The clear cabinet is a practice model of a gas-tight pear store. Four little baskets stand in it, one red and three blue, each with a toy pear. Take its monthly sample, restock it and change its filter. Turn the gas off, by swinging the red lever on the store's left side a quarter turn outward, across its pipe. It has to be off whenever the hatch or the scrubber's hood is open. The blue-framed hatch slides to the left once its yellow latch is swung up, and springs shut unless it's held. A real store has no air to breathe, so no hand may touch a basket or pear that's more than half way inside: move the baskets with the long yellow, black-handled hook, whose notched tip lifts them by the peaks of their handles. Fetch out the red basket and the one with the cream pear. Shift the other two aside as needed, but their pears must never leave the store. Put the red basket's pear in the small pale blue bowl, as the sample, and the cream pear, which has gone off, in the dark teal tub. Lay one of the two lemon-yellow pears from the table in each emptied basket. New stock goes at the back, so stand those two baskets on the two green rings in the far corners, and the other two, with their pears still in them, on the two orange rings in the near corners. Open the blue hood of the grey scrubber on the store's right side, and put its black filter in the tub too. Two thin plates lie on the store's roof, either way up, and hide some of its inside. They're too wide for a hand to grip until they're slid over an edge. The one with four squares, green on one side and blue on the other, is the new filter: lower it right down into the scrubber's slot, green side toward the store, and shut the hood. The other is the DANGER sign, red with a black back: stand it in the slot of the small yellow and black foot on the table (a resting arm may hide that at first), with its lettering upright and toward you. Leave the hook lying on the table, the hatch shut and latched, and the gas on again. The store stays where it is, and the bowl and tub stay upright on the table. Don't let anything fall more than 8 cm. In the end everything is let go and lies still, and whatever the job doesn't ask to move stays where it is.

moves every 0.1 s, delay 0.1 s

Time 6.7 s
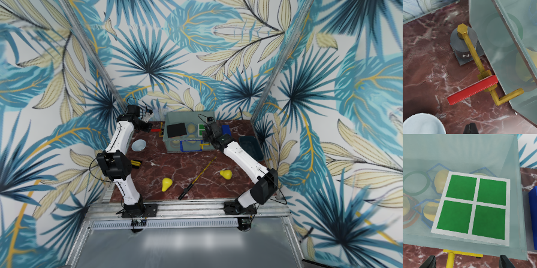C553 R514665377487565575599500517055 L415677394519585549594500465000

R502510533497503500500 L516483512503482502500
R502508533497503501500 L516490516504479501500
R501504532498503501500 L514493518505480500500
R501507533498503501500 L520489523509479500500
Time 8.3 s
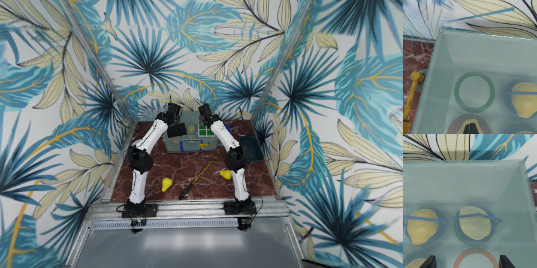C553 R512677415499570571600499503055 L452674412485571569598500521000

R503511504 L500513505504493501500
R503506504 L500516503502495502500
R503504503 L498512502502496502500
R504505503 L498507503502497501500
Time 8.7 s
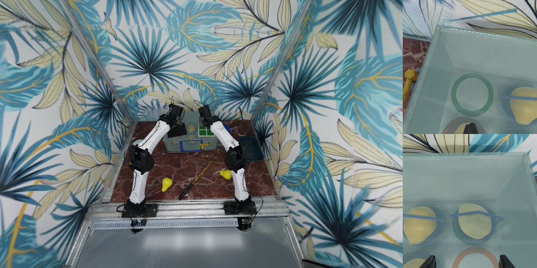C553 R511679415499571571600499503055 L453677412483570570597499524000

R504506502 L499507502500498501500
R504506502 L500507502499499501500
R504506502 L501509502
R504506502 L501511501497500500500
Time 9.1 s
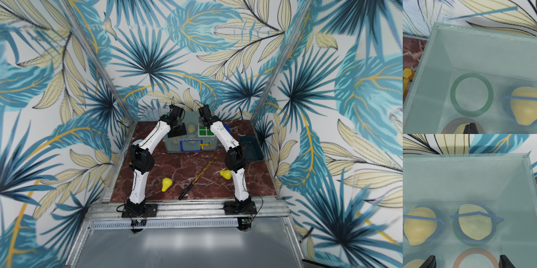C553 R511679415499571571600499503055 L453679413483570569597499524000

R504506502 L501508500
R504506502 L500505500
R504506502 L499503500
R504506502 L498503501
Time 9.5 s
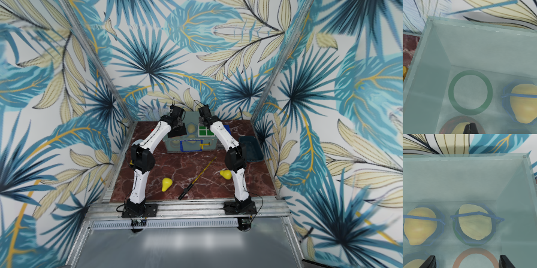C553 R511679415499571571600499503055 L454681413484571568597499523000

R504506502 L498502501
R504506502 L498502501
R504506502 L498502501
R503505501 L498503501
R502503501 L498503501
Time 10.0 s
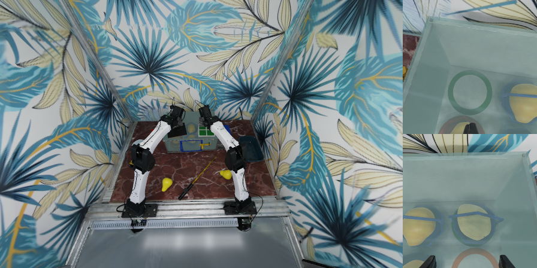C553 R512680415499571571600499502055 L454681413484572568597499523000

L498503501
L497502500
L497500500
L497499500
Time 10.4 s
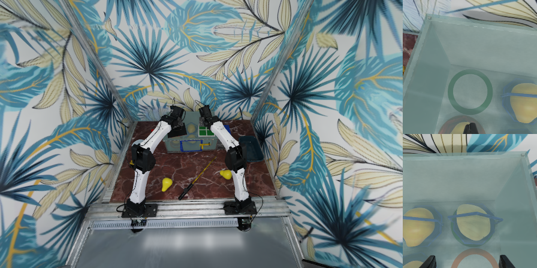C553 R512680415499571571600499502055 L454682413484572568597500523000

L497499500
L497499500
R499503500502499501500 L497500500501499501540
R499507500503499502500 L497500500501499501540
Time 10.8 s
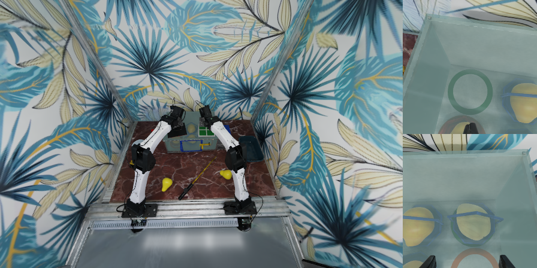C553 R512681416499571570600499502055 L454682413484572568597500523007

R499511497503500501500 L498507501502499500540
R499518494 L499514502503499500517
R501518486498502498500 L499518497503499500509
R503518477496505497500 L499525491
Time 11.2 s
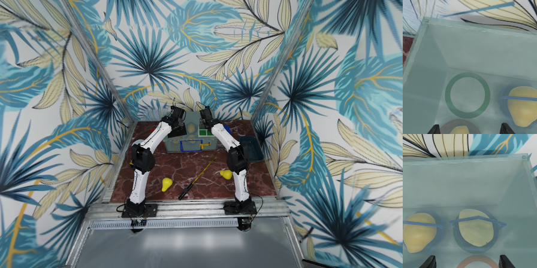C553 R512682416497566575600503502055 L455682414484569571597498523054

R508519469494509496500 L505526481496506501500
R512519463493512496500 L511527473493512501500
R513521457490513495500 L512526465491516502500
R515524453488514495500 L515526458489520502500
